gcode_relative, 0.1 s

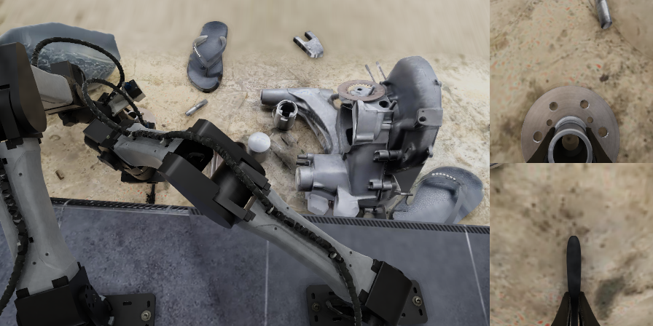R 321 191 14, 17 -1 -99, -4 -100 1, 10. L 481 253 29, 32 -50 -80, -87 -50 -4, 30. Camera 5 -4 775, 41 -5 -91, -5 -100 3

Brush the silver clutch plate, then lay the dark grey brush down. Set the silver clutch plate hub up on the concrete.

T1 G91 G1 X-0.1 Y-0.4 Z0.2 A0.0 B0.0 C0.0 S0.0
T2 G91 G1 X0.0 Y0.0 Z0.0 A0.0 B0.0 C0.0 S0.0
